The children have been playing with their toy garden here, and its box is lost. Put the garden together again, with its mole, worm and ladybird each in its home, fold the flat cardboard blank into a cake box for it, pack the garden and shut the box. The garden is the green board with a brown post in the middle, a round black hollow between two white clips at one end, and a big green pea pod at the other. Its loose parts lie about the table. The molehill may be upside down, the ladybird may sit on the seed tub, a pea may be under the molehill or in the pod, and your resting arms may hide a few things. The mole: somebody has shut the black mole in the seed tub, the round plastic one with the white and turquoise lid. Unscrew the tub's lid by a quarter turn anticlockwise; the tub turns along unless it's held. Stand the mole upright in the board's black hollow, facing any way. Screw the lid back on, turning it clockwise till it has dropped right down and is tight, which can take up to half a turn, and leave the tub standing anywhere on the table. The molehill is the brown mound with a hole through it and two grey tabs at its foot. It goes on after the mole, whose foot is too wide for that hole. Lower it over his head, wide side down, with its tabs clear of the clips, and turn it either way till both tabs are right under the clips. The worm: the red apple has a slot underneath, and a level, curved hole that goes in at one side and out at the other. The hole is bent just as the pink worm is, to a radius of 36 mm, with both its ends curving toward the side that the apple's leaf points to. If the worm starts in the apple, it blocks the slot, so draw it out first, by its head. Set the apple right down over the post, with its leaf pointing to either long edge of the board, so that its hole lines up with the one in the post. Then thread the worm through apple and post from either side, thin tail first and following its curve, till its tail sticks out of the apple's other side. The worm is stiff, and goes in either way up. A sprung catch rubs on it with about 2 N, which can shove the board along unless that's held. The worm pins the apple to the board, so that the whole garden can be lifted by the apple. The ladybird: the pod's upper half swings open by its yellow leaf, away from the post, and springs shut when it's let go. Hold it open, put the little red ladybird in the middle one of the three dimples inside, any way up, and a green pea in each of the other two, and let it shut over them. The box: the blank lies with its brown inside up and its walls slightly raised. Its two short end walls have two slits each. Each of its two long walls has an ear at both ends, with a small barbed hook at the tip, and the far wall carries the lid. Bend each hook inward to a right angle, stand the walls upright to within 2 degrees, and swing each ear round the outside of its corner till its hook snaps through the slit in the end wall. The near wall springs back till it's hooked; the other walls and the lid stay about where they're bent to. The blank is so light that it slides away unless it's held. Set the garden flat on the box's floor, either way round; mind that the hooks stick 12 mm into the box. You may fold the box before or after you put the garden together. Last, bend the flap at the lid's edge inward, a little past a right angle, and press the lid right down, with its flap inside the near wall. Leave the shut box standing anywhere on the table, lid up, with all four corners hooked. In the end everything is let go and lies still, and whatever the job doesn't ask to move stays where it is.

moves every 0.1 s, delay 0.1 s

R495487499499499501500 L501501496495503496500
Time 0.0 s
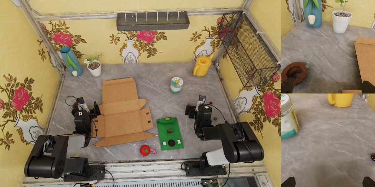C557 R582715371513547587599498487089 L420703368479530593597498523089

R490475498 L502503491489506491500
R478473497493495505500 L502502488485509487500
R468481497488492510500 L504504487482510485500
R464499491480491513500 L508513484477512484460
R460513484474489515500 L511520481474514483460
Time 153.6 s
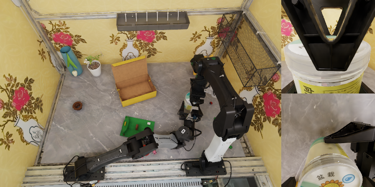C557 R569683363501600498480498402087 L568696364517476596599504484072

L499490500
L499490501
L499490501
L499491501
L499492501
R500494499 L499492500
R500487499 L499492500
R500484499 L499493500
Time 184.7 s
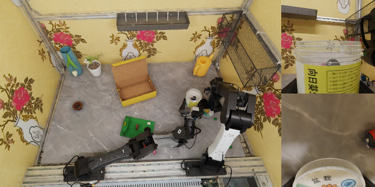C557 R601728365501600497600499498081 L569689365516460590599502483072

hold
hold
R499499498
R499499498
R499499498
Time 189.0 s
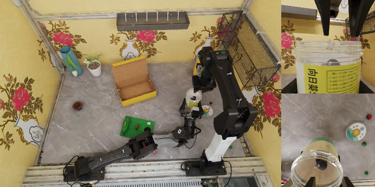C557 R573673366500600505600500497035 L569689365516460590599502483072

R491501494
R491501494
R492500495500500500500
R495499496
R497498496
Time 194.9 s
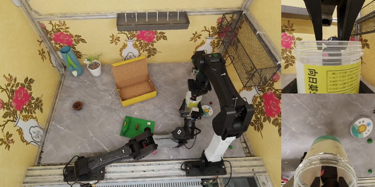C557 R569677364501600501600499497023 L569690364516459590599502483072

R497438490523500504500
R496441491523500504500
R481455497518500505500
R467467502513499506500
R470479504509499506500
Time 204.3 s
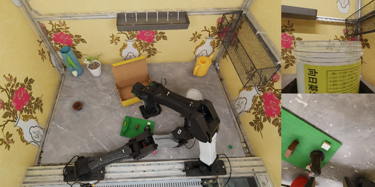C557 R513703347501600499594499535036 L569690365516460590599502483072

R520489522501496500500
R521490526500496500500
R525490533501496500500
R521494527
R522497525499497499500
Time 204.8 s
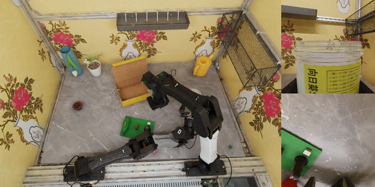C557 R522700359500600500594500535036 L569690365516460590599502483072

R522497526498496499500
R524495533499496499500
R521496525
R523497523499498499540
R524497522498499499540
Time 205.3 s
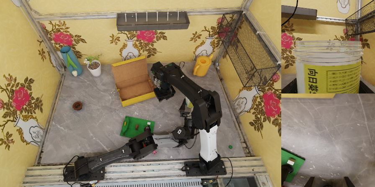C557 R531699371500600500594500535045 L569690365516460590599502483072

R527496529499500499534
R523498523499500499514
R528499518498503499507
R530499515498506499500
R535498519498509499500
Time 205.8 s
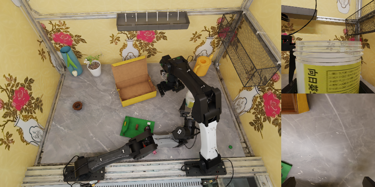C557 R541698381500600500595500532088 L569690365516460590599502483072

R527499515498507499500
R530500513498509499500
R533501510498511499500
R535500512498514499500
R541501511499515499500
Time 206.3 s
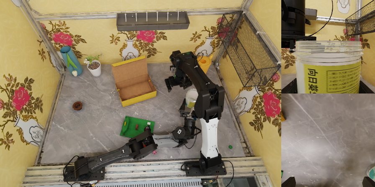C557 R553698387500600499598500519088 L569690365516460590599502483072

R544502509499515500500
R544504506499514499500
R530504504499510499500
R529506499499507500500
R533509496499505500500
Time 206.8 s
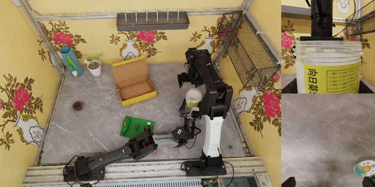C557 R570698391500600499600500501088 L569690365516460590599502483072

R540511493499504500500
R533503496
R533496496504501499500
R532493493505498499500
R536494489505497499500
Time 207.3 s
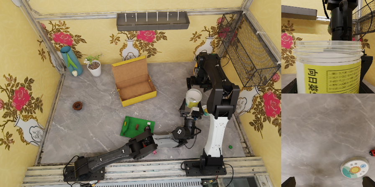C557 R584705388500600494600500494088 L569690365516460590599502483072

R529493493505497499500
R527493486505498499500
R522493478504497499500
R522492468504497499500
R516489480505497499500
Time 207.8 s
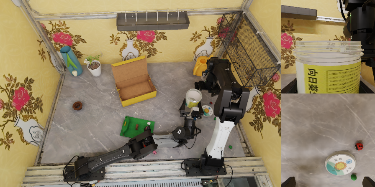C557 R594707380499600494600500495088 L569690365516460590599502483072

R515499482505498499500
R510509484505497499500
R507516479503498499500
R507509487504498499500
R508505497506499498500
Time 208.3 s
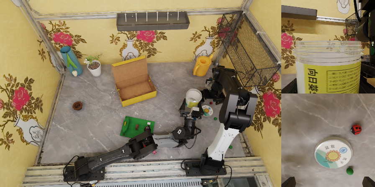C557 R599711369499600493600501496088 L569690365516460590599502483072

R506504502506499498500
R504506501505499498500
R504505500504499498500
R504503500504499498500
R504500501504499498500
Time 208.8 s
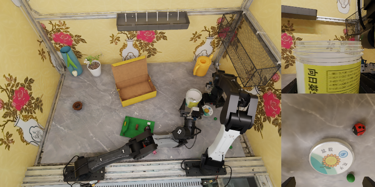C557 R600717367499600494600501496088 L569690365516460590599502483072

R504499501504499499500
R504500500504499499500
R504500500503500499500
R503497500503500499500
R503495502503499499500
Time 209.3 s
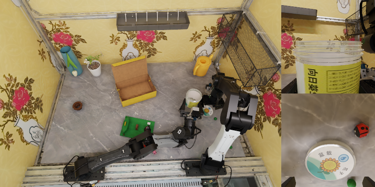C557 R600720366499600495600501497088 L569690365516460590599502483072

R503494501503499499500
R502494500
R502494500
R502493500
R502493501
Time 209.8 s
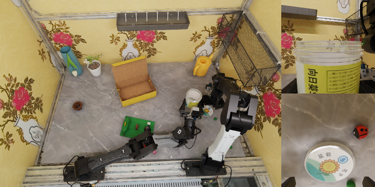C557 R601720367499600497600500497088 L569690365516460590599502483072

R501496500
hold
hold
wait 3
R500508500
R499515500
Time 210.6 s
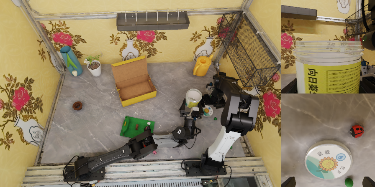C557 R601718367500600499600500498088 L569690365516460590599502483072

R499518500
R499518502
R499517504
R499517503
R499518502
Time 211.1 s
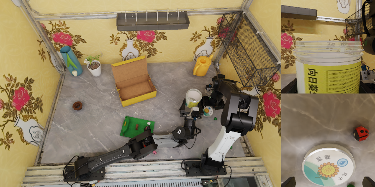C557 R601722367500600500600500498088 L569690365516460590599502483072

R498520500
R498520500
R498518500
R499514500
R499511500
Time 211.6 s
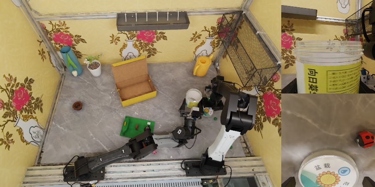C557 R601725367500600501600500498088 L569690365516460590599502483072

R498510499
R498510498497501500500
R498510498497501500500
R498509498497501500500
R499506499
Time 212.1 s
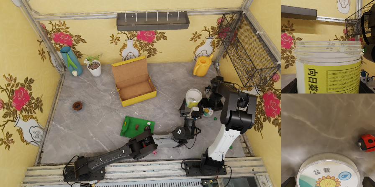C557 R601727367500600500600500497088 L569690365516460590599502483072

R499502500
hold
hold
hold
R499499501500500500494
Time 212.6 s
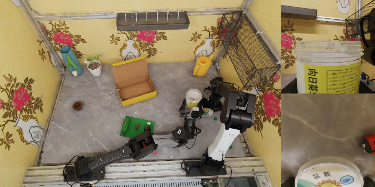C557 R601728367500600498600500496088 L569690365516460590599502483072

R500499501500500500494
R500499501500500500488
R501499500500500500488
R501499500500500500488
R501499501500500500494
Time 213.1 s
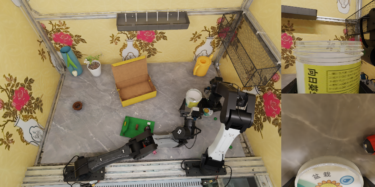C557 R601728367500600498600500496081 L569690365516460590599502483072

R501499501500500500494
R501484500500500500494
R501468500500500500504
R501445501
R500428500
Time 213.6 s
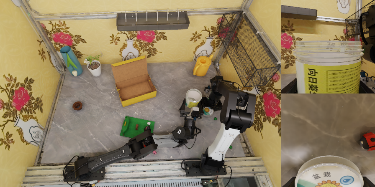C557 R601725367500600497600500496081 L569690365516460590599502483072

R500416497
R498413492
R497417486
R496420483496500501500
R495424481500500500500
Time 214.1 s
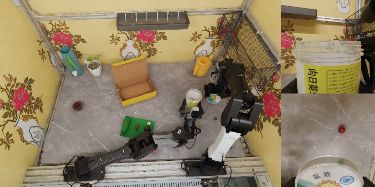C557 R602694372501600503600499496081 L569690365516460590599502483072

R496428481505500499500
R480443480507500499500
R465448482510500499500
R453463485508499501500
R451477489506500502500
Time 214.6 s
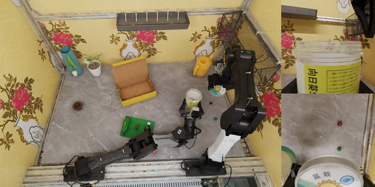C557 R596671369503599510600497498081 L569690365516460590599502483072

R455491491502502503500
R468497493501504503500
R470499493500504503500
R473498493501504503500
R472497493501503502500
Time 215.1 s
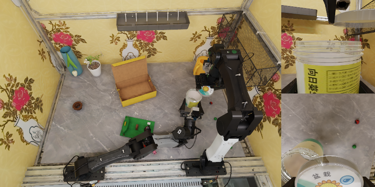C557 R580669367501599511600499499081 L569690365516460590599502483072

R475497493501502502500
R481495494502502502500
R488499495501503502500
R492501495500502501500
R493503495499502501500
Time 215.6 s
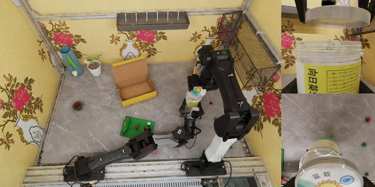C557 R571670366500600510600500498081 L569690365516460590599502483072

R493504496498501501500
R494506496
R494508496497500501500
R495508497497500501500
R496505499
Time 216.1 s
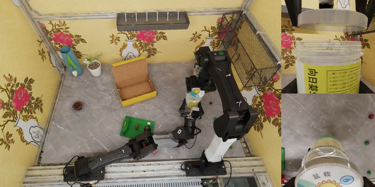C557 R570671365500600507600500497081 L569690365516460590599502483072

R497504499
R497504499
R497503499
R497504498
R497503499
R498502500
hold
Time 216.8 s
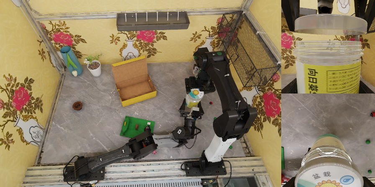C557 R569673364500600505600500497081 L569690365516460590599502483072

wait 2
R499502500499500500500
R498504500497500500500
R498506500495500499500
R499508500494500499500
R500505500495500499500
R501502498496500499500
R501502499
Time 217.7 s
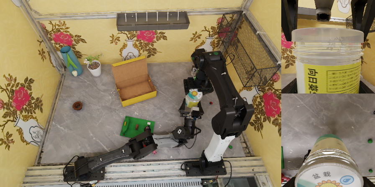C557 R568676365501600501600499497081 L569690365516460590599502484072

R501505500
R501505500
R501507499
R501509499
R501508500
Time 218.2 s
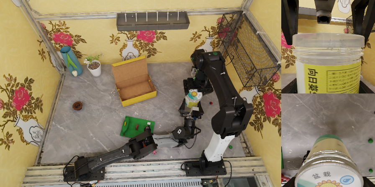C557 R568677365501600499600499497081 L568690365515460590599502484072

R501506500
R500506499 L501498499
R500505498 L501498499
R500504497 L501496498
R500503497 L501496498
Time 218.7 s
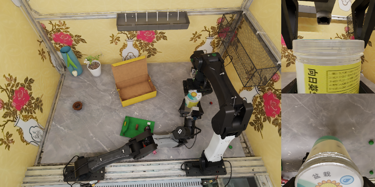C557 R568679365501600500600499497081 L568691365515462591599503485072

R500503497 L501496498
R500503497 L501496498
R500503497 L501496498
R500503497 L500496498
R500502497 L500495498
R500501497 L500494498
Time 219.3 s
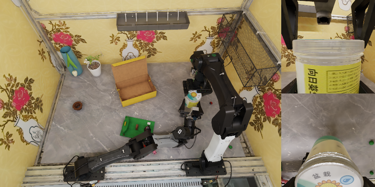C557 R568679365501600500600499497081 L568691365515462591599503485072

R500501497 L500494498
R500502498 L500495499
R500502498 L500495499
R500501498 L500495499
R500501498 L500495499
R500501499 L500495499
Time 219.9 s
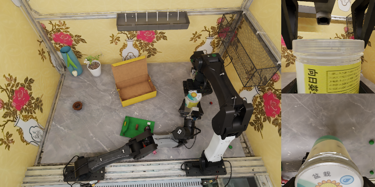C557 R568679365501600500600499497081 L569691365516461591599503484072

L500495499
L500496500
L500496500
L500496500
L500496500
L500496500
L500496500
L500496500
L500496500
L500496500
R500501499499515500500 L500496500
R500501499499531500500 L500496500
R500502500499543501500 L500496500
R500502500499550501500 L500497500
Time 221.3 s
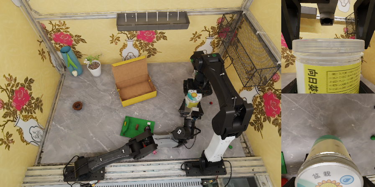C557 R569679365501600500598498482081 L569691365516460590599503483072

R500502500499553501500 L499498500
R499503501499555501500 L499498500
R499503501498556501500
R499503501498557501500
R499504501498557501500
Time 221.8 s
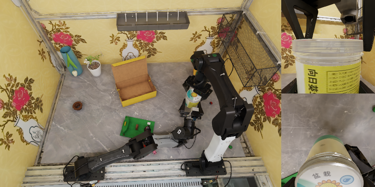C557 R569679364502600500569499428081 L569690365516460590599502483072

R499504501498557501500
R500504501498557501500
R500504501498557501500
R500504501498557501500
R500504501498557501500
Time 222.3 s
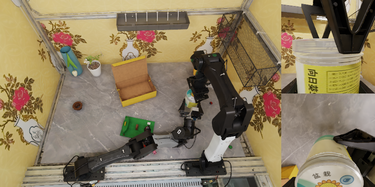C557 R568678364501600500510500401081 L568690365516460590599502484072

R501504501498542501500
R500504501498529501500
R500504501498518501500
R500504501498512501500
R500504501498511501500
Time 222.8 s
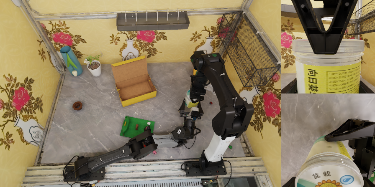C557 R569678364502600500477501403081 L569690365516460590599501483072

R500504501498511501500
R500504501498511501500
R500504501498511501500
R500504501498511501500
R500504501498511502500
R500504501498511501500
R500504501498511501500
R500504501498511501500
R500504501498511502500 L500500501500499501517
R500504501498511502500 L500500501500499501517
R500503501498509501500 L500502501499500501512
R502498502500504500500 L502522503496500503500
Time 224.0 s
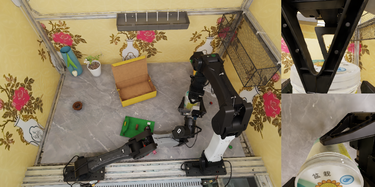C557 R567681364500600497469497405081 L568681364514455588599498483087

R503494502 L505544505494499508500
R503493502 L507553505493499510500
R502493502502498499500 L507552505493499510500
R502495501502498499500 L506548505494499509500
R502497500 L503536504495499506500
